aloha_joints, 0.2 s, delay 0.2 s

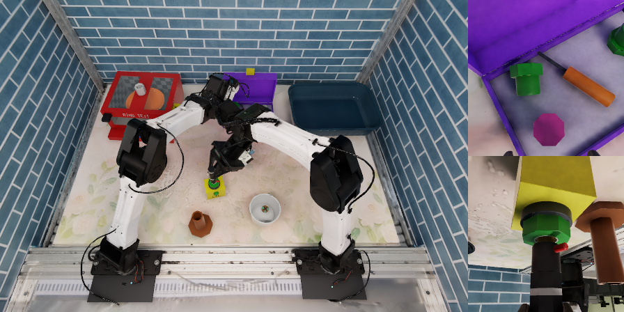R joints 42 113 95 -63 -39 104, 236 46 137, -33 55 -76, -86 -51 0, 20. L joints -29 134 110 -24 1 1, 532 -2 82, 57 -34 -74, -52 -86 0, 47. Camera -118 -8 833, 51 -1 -86, -1 -100 1
[-0.506, 2.334, 1.919, -0.411, 0.013, 0.013, 0.51, 0.738, 1.977, 1.666, -1.091, -0.680, 1.815, 0.21]

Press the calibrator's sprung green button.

[-0.441, 2.067, 1.431, -0.106, 0.185, 0.127, 0.67, 0.738, 1.988, 1.674, -1.096, -0.681, 1.816, 0.37]
